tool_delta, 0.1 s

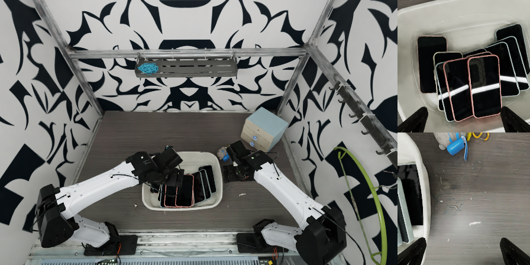R 171 747 364, 3 95 31, 100 -5 6, 90. L -118 725 343, 12 93 34, 99 -7 -15, 90. Camera 885, 0 78 63, 100 0 0

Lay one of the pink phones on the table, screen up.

R498494498504495505501 L494518511512487489501
